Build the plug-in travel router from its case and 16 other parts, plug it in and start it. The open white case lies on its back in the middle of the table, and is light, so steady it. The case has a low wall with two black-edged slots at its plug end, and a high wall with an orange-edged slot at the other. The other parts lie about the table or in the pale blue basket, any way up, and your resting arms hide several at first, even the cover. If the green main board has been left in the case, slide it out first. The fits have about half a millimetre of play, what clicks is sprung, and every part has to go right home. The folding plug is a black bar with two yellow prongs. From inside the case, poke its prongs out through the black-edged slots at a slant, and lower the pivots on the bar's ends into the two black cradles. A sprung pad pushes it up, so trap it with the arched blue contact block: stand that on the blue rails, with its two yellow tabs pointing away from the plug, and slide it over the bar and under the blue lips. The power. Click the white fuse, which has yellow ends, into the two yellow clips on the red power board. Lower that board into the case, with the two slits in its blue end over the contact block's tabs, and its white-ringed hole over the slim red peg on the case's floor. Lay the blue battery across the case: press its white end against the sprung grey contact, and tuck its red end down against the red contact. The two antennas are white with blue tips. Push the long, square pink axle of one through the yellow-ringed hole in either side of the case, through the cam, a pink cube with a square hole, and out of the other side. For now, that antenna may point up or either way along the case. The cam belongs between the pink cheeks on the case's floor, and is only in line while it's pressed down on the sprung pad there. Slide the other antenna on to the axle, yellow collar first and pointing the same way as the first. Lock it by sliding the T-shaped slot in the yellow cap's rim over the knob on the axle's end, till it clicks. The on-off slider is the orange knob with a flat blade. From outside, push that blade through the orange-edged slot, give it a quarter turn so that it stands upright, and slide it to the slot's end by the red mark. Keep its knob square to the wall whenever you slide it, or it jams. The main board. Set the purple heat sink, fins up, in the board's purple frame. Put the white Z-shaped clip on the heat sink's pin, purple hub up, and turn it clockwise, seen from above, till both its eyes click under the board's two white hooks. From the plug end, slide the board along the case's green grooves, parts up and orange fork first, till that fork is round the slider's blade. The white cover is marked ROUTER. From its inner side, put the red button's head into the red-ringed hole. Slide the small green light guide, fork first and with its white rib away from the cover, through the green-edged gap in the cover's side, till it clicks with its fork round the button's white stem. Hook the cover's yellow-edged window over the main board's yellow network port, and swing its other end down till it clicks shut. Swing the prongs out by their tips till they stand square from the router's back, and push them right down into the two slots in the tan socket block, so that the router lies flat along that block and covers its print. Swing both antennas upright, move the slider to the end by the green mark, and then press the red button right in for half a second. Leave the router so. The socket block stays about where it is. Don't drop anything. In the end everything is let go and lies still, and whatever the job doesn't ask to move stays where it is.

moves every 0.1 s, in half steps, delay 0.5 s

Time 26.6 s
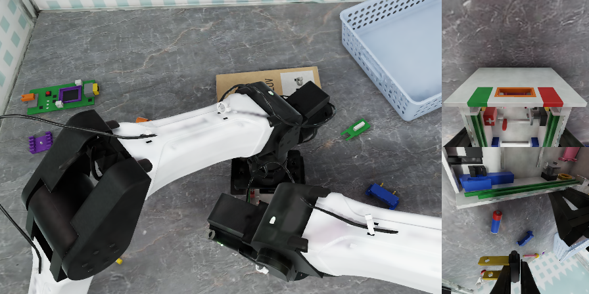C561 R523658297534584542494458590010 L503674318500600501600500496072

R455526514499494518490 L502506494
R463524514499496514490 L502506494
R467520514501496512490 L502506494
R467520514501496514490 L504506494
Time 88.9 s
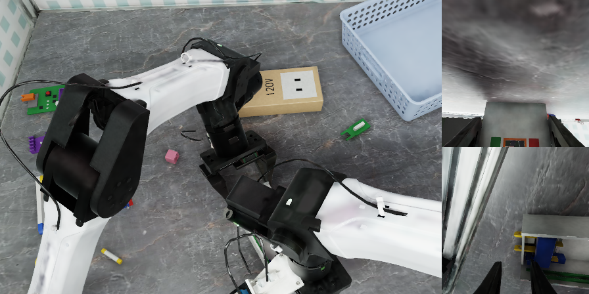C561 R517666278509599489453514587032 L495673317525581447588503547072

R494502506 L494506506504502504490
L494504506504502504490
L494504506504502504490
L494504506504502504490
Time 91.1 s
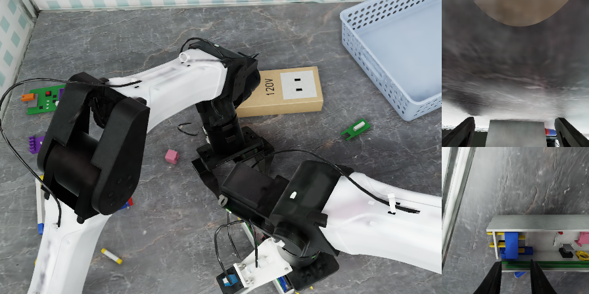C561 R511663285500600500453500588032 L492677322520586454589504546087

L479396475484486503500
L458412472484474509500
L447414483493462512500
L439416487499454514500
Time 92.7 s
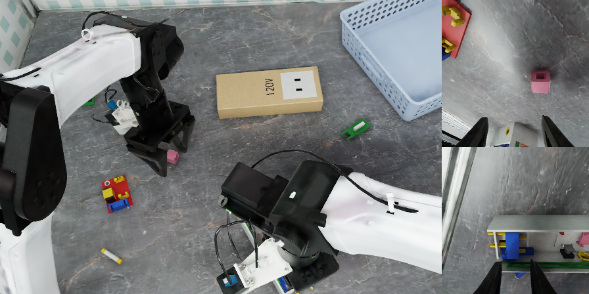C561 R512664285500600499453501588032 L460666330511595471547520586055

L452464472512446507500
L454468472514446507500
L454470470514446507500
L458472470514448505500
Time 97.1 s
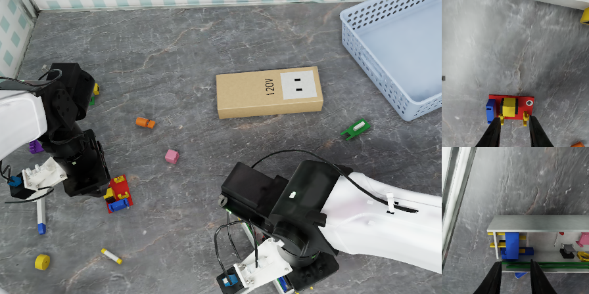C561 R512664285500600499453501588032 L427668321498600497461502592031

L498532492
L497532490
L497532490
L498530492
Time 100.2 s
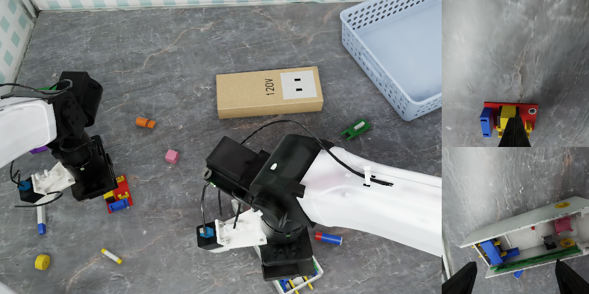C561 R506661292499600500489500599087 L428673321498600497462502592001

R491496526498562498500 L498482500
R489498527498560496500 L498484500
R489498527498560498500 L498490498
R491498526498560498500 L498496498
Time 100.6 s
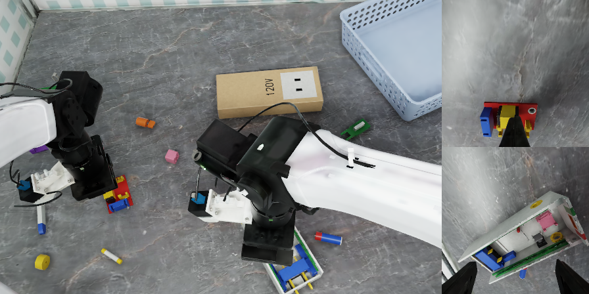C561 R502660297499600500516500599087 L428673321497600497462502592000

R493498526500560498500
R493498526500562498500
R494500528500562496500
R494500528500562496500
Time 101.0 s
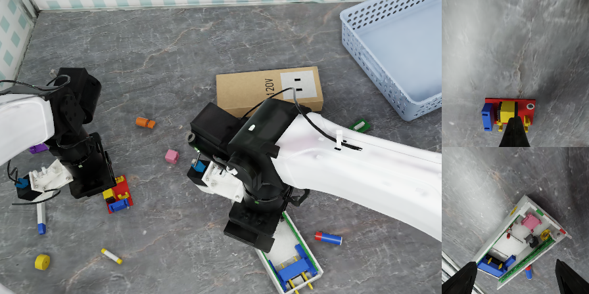C561 R500660302499600500543501590087 L428671321497600497462502592000

R496506528500556496500
R499510524500552496500
R503510516500538496500
R503512510500526498500
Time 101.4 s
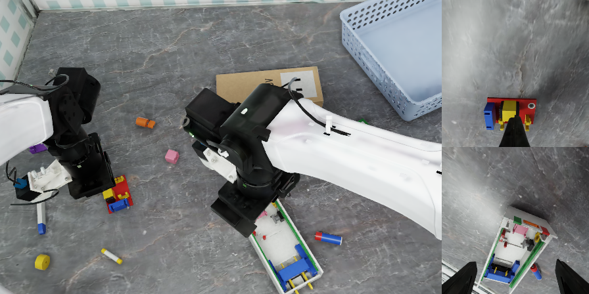C561 R498659307499600500566501575087 L428670321497600497462502592000

R502514506500516498500
R500518504502512498500
R500524506502510498500
R500522504502508498500
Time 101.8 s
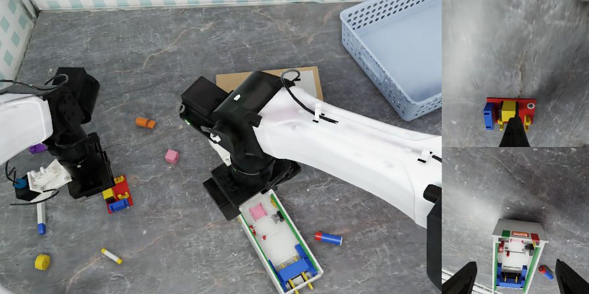C561 R496660311499600499583501556087 L428670321497600497462502592000

R502522504502506498500
R504522502
R504520502
R504518500
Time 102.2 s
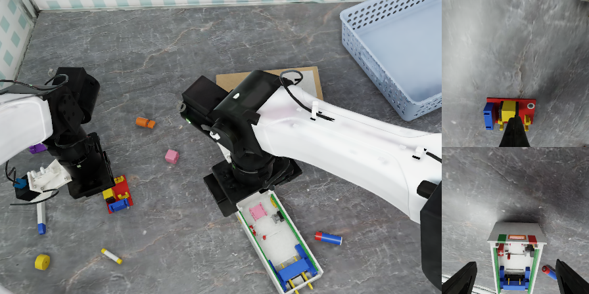C561 R496661312499600499587501550087 L428670321497600497462502592000

R504516502
R504516500
R504516500
R504516500
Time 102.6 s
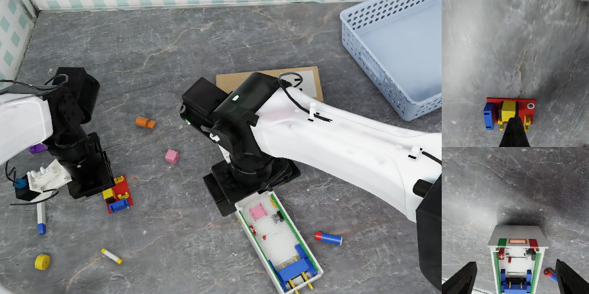C561 R496662312499600499587501549087 L428670321497600497462502592000

R504512500
R502506502
hold
hold
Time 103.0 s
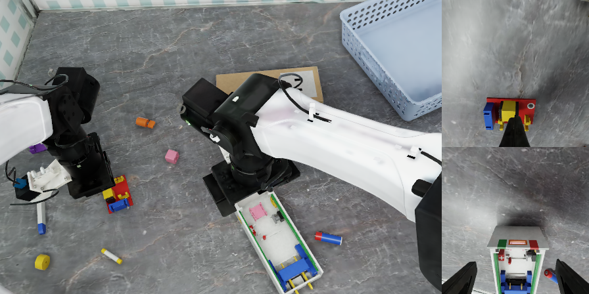C561 R496662312499600499587501549087 L428670321497600497462502592000

hold
hold
R502500502
R500500506
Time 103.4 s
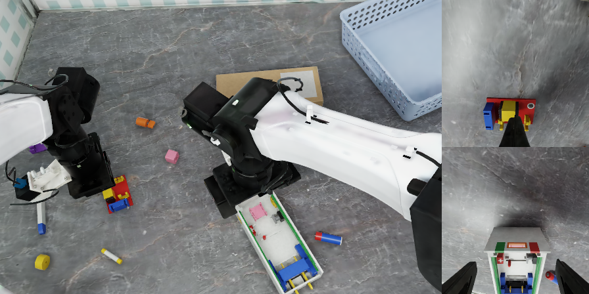C561 R496664312499600499588501547087 L428670321497600497462502592000

R500504506
R498508508500502500500
R498516508
R496522508
R498526506
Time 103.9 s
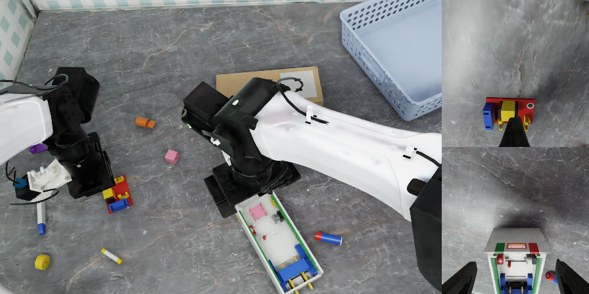C561 R496664312500600499588501547087 L428670321497600497462502592000

R498526504
R498522504
R496518504
R496516506
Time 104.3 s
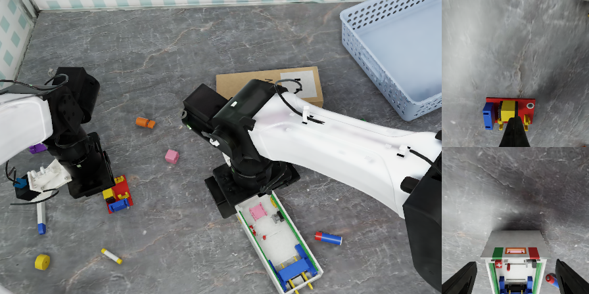C561 R496666312500600499588500547087 L428670321497600497462502592000

R498518504
R498516504
R500510504
R498504504
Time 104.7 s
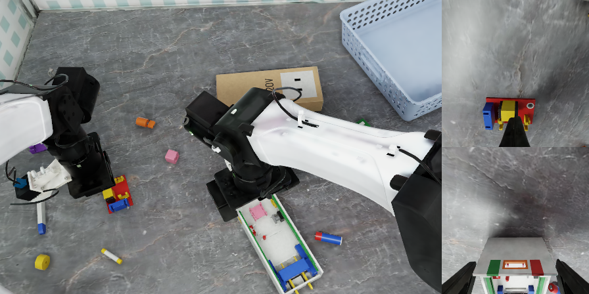C561 R497670312501600499588500547087 L428670321497600497462502592000

hold
hold
R500500502500500500491 L500500500500500500490
R502500502500500500491
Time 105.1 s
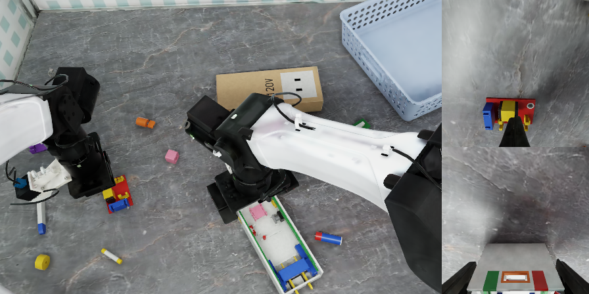C561 R496673313500600499588500547087 L428670321497600497462502592000

R502500500500500500482
R500500500500500500482
R500500500500500500482
R500500500500500500482
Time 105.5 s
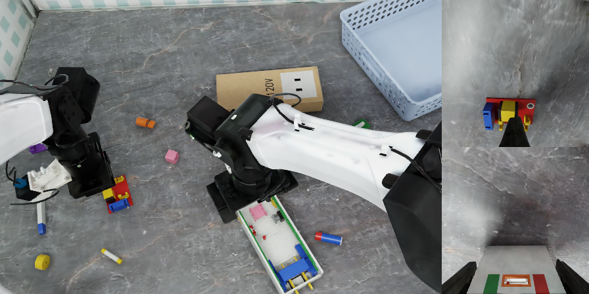C561 R496673313500600500589500547085 L428670321497600497462502592000

R500500500500500500491
R500500500500500500491
R500500500500500500491
hold
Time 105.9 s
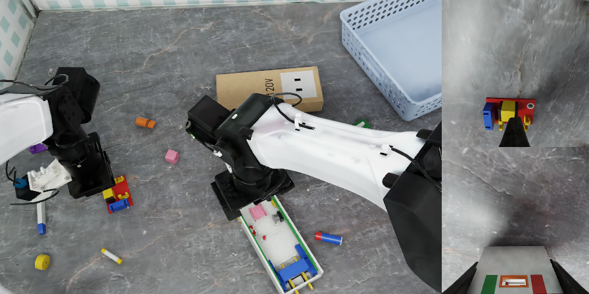C561 R496673313500600500589500546072 L428670321497600497462502592000

hold
R500502500
R500496500
R500488500
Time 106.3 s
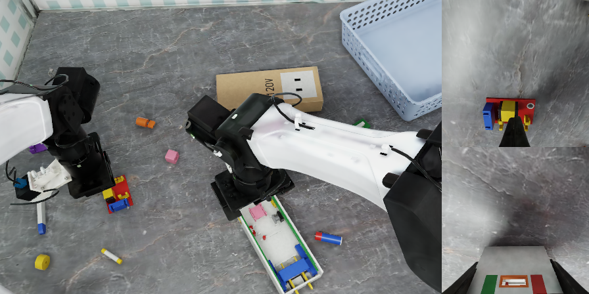C561 R496673313500600500589500546073 L428670321497600497462502592000

R504478502500506500490
R506470504500514500490
R515468509500528500490
R521468513500540500490
R525470515500550502490
R527470515502554502490
R529470510502556502490
R530470506502556502490
R530470504502558502490
R532472504504558502490
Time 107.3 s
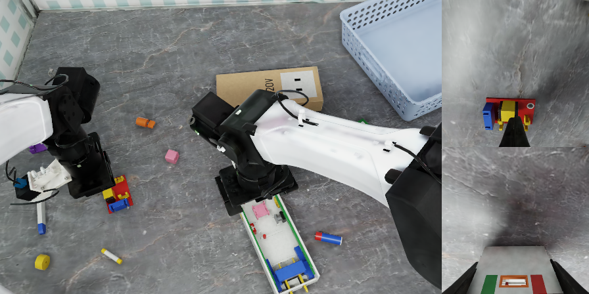C561 R498673314501600499594500535073 L428670321497600497462502592000

R530472502504558502490
R530472500504558502490
R530472498504560502490
R530472498504560502490
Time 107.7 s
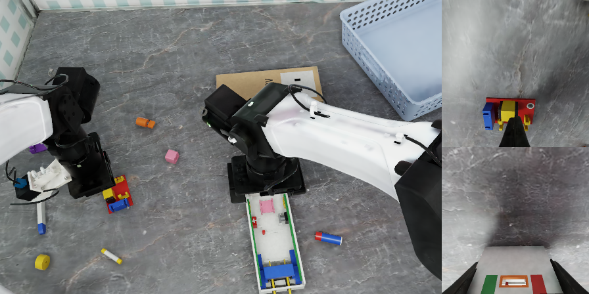C561 R502673316501600498600499509073 L428670321497600497462502592000

R526472497504556502490
R524474495504554502490
R516474495504540504490
R512474497504530502490
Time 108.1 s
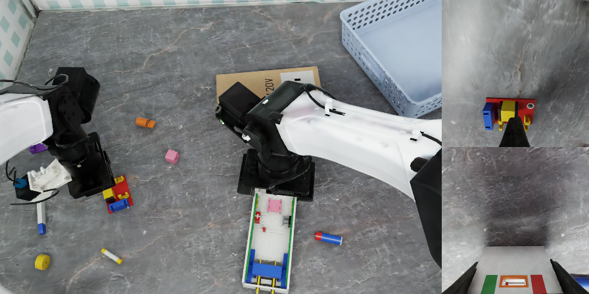C561 R507673316501600497598499481073 L428670321497600497462502592000

R508476500504518502490
R504480500504510502490
R504486500504506502490
R504492500
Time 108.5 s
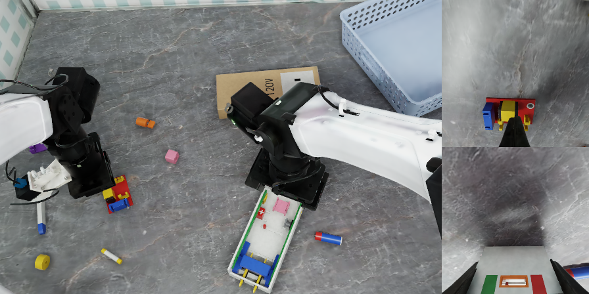C561 R510673315501600498590498456073 L428670321497600497462502592000

R504496500
R504502500
R504508500
R504510500
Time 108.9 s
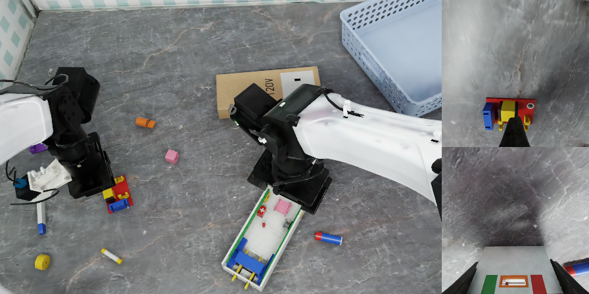C561 R511673315500600498586499449073 L428670321497600497462502592000

R504512500
R504512500
R504512500
R504512500
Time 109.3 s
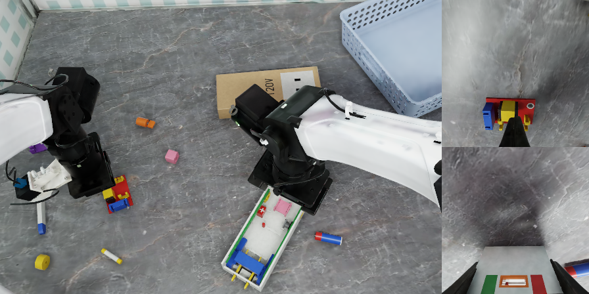C561 R511673315500600499586500448073 L428670321497600497462502592000

R504512500
R504512500
R504512500
R504512500
R504512500
R504512500
R504512500
R504512500
R504512500
R504512500
R504512500
R502510498500500500516
R500506498500500500516
R500502498500500500512
R496494500
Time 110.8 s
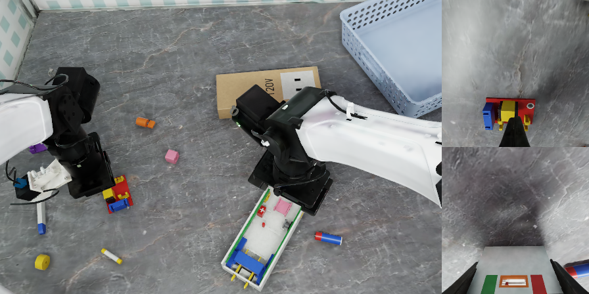C561 R511673315499600499585500448073 L428670321497600497462502592000

R496488500 L514496503500506500500
R496484500 L528492504500512500500
R496470500 L554486507500522500500
R496454500 L576484504498530502500
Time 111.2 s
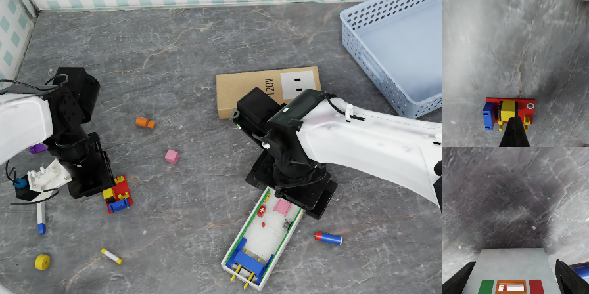C561 R511674315499600499585500448087 L428670321497600497462502592000

R496444500 L574484498496530502500
R498436502 L574486490494530504500
R500432502498500502500 L571484484494528504500
R502428502496500504500 L573484482494530504500
R504436506488498507500 L577484476494530504500
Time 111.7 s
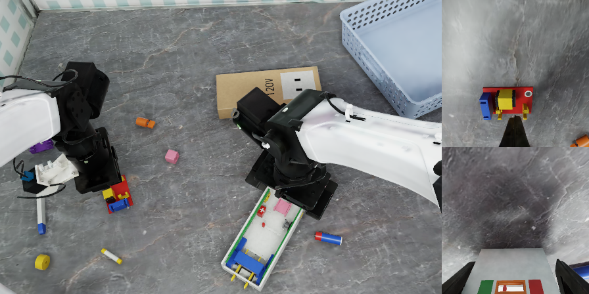C561 R511674315500600499585499448087 L433669323497600499468500595000

R508452502480496509500 L577484472494530504500
R508464500472494509500 L576484468494530506500
R508480494467492512500 L574484462494530506500
R507492490463490512500 L572484458494530506500
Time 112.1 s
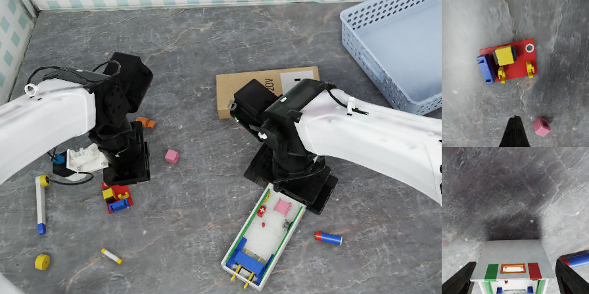C561 R511669315501600498585498448087 L447666325497600501486499599000

R507492488461490514500 L570484454494530506500
R501486486471492514500 L544490466494520506500
R499482488473492515500 L542490462494520506500
R501478486471494518500 L546490455496522506500
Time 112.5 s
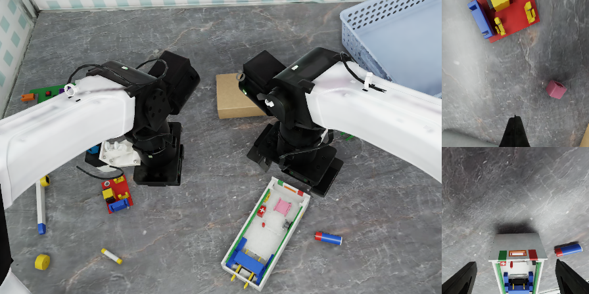C561 R512663319496600492584499446087 L462663322497600502504498600000

R500478494469494522500 L559486449496528506500
R502482492473496517500 L548490455496522506500
R501482490473496519500 L542492454496520506500
R499478488473496521500 L535494452496518508500
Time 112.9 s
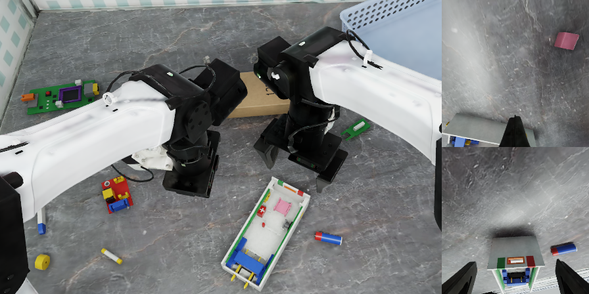C561 R514664321492597477585495448087 L474661317497600502521499598000

R498476492475498521500 L537492452496520508500
R500476492477498519500 L538492454498518506500
R497478486481498515500 L516496469498510506500
R493482482483498515500 L507504474496506506500
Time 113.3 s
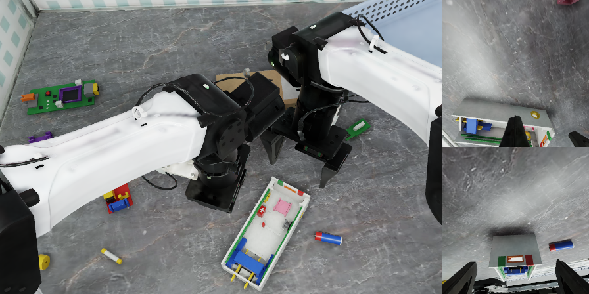C561 R515664322484593467585496448087 L485659311497600503534498594000

R491486480485498515500 L505510478496506506500
R491490484485498513500 L507512478498506506500
R493492486487500513500 L509512477498506504500
R493492486487500511500 L509510481500506504500
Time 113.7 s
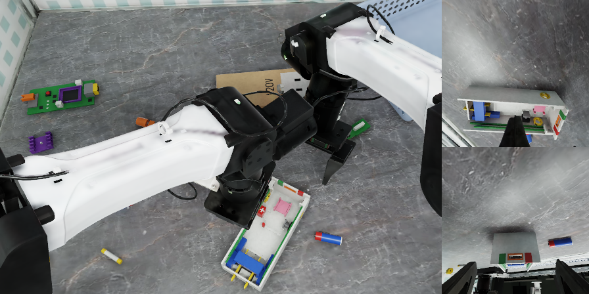C561 R516664324477588459585498448087 L492657305496600503545499589000

R489490485490498509500 L503512488
R489494481490498507500 L500516492
R487498477492498506500 L498518494
R489500477492498506500 L496520494
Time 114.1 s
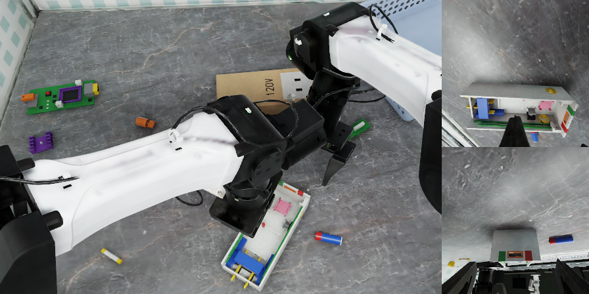C561 R516664323473585455585499448087 L494658303495600503548500588000

R489498481494498506500 L494520492
R487490489496498506500 L493518490
R485486491496498506500 L491514490
R487486489496498506500 L491514490
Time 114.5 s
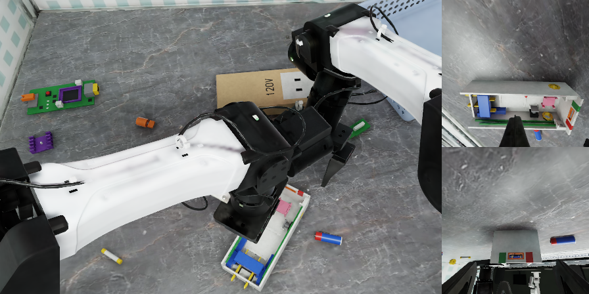C561 R516664323471584454585500447087 L495659302495600503550500587000

R487486489496498506500 L491514490
R487486489496498506500 L491514490
R489486491496498504500 L491512490
R492488492 L496506494
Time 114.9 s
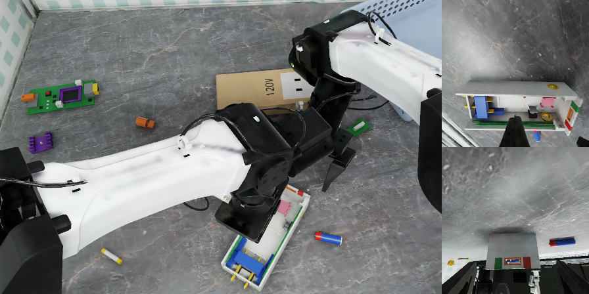C561 R516666322472583452585499447087 L496659302496600504550499587000

R496490494
R500492498
R502496498
hold
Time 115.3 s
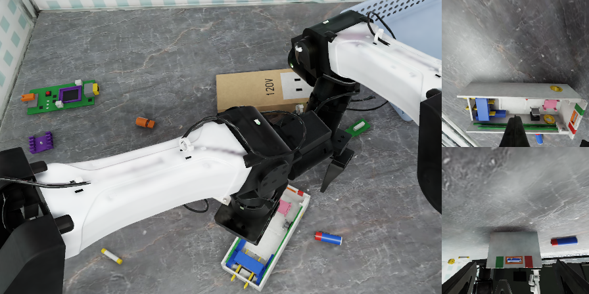C561 R515666321470583452585500447087 L495661301494600503550500587000

hold
hold
hold
R498508498
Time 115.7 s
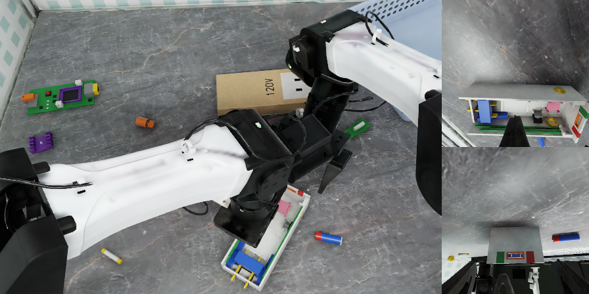C561 R514665320470582451585500448087 L494661301494600503550501587000

R496516494500498502500
R491524488
R489532485
R487532487
R488526493
R490522497
R492516498
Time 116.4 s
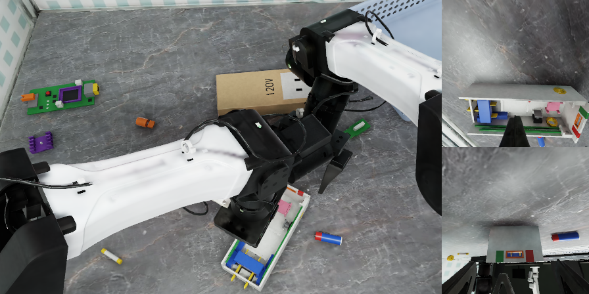C561 R514665320470581450585500448087 L494661301494600503549501587000

R492516496
R492516496502502502500
R492516494
R494510498
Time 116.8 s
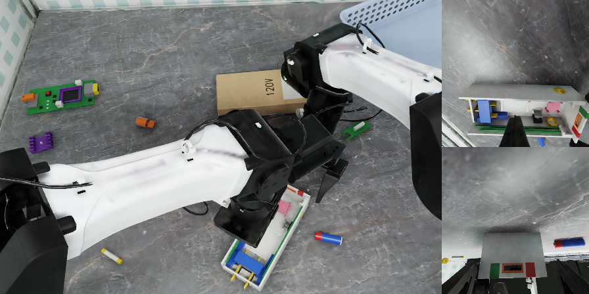C561 R513669317471581449586499450087 L494661301494600503549501587000

R496508498
R498506500
R498506498
R498506498
